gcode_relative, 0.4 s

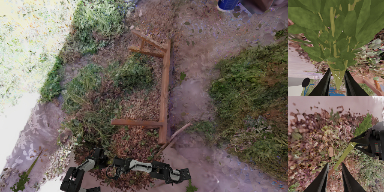R 154 76 154, 3 36 -93, 62 72 30, 32. L 205 186 78, -8 -41 -91, 99 -15 -2, 31. Camera 70 -101 1520, 44 -8 -89, -18 -98 0

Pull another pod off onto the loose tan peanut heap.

T1 G91 G1 X-0.8 Y0.4 Z-0.1 A-0.1 B0.0 C0.2 S32.2
T2 G91 G1 X0.0 Y0.0 Z0.0 A0.0 B0.0 C0.0 S0.2
